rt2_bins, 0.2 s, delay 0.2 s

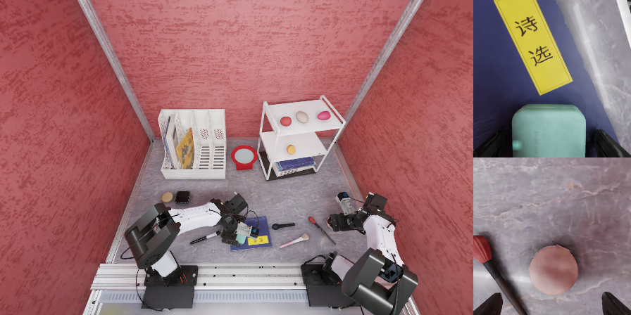R 194 -395 70, 37 5 -93, 12 -99 0, 82. L 147 41 29, -12 -36 -93, -95 33 0, 76. Camera -110 58 884, 63 -1 -78, -1 -100 0

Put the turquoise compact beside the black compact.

0 132 125 119 125 125 128 27 128 128 128 127 127 128 155
